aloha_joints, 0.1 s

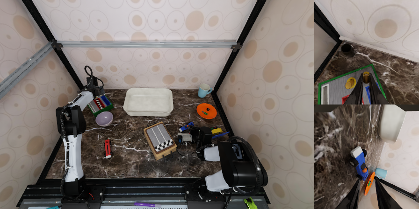R joints 0 89 14 45 -10 -101, 348 -284 51, 86 15 -49, 46 17 87, 34. L joints 5 145 123 -19 -12 -9, 662 393 88, 72 26 -64, 33 -94 0, 13. Camera -58 -53 795, 64 -2 -77, -1 -100 1
[0.092, 2.532, 2.151, -0.329, -0.201, -0.154, 0.15, -0.007, 1.558, 0.253, 0.788, -0.179, -1.767, 0.37]

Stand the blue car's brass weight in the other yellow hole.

[0.093, 2.544, 2.126, -0.300, -0.199, -0.152, 0.00, -0.007, 1.558, 0.253, 0.788, -0.179, -1.767, 0.37]
